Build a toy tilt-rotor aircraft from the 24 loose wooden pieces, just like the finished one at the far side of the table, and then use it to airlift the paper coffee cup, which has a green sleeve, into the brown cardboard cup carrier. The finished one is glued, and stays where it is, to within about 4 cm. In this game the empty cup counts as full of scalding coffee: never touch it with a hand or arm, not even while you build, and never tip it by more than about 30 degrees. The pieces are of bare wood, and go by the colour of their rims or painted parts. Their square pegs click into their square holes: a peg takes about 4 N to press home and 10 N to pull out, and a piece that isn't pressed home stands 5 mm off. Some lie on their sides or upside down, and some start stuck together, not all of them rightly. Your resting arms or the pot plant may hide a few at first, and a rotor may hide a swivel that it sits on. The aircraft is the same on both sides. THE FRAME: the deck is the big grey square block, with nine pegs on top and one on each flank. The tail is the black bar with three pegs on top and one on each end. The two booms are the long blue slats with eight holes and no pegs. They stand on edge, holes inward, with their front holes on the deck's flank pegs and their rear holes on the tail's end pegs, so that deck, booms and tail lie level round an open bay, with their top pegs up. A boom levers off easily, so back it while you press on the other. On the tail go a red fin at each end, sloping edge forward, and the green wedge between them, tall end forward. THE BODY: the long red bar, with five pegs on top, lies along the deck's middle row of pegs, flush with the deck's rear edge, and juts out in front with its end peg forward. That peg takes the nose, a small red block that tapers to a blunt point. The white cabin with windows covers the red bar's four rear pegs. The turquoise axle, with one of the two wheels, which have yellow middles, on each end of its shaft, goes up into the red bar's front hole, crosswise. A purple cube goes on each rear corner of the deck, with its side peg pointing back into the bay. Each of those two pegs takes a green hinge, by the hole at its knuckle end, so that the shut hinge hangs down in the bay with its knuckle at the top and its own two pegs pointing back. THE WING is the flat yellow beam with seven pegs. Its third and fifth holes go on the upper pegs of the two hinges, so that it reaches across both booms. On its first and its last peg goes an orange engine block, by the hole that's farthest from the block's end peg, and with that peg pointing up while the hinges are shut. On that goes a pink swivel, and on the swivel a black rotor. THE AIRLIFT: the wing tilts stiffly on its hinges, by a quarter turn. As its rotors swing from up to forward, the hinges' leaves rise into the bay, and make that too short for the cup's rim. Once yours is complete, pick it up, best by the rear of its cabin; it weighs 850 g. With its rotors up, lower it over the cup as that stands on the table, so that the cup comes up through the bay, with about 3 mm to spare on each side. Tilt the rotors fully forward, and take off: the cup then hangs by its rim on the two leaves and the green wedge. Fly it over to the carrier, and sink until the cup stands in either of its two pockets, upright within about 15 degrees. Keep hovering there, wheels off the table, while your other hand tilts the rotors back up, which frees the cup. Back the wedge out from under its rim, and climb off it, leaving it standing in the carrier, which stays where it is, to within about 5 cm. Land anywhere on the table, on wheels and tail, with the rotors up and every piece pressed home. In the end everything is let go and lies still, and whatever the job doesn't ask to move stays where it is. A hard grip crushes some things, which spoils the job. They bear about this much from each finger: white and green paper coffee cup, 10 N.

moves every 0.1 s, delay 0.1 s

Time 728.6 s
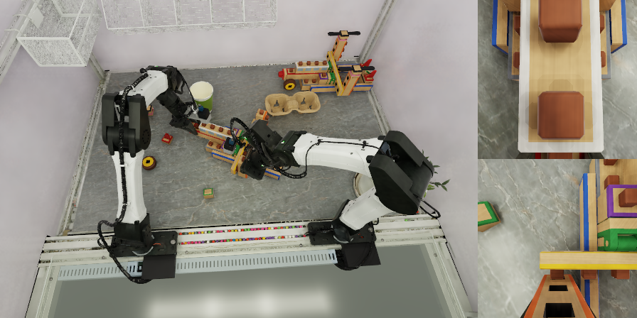C562 R502693344453586519538500593031 L461701386547586480462499407032

R498498502
R498498502
R498498502
R498498501
R500500500500500500490
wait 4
R500499500
hold
R499498500
R499498500
R499497500
R498497501
R497497501
R496497501
R496497502
R495497502
R495497502
R495497502
R495497502
R495497502
R495497502
R495497502
R495497502
R495497502
R495497502
R499496500
R502495498
R505495496501501499490
R507495496
R509495496
R508496496
R506498495
R505499495
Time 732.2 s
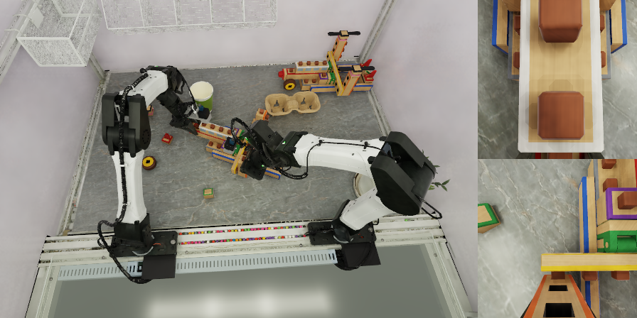C562 R501693345452585521538499592031 L461701386548586480464498407032

R504500495
R504500495
R503500495
R503500495
R503500495
R503500495
R503500495
R503500496
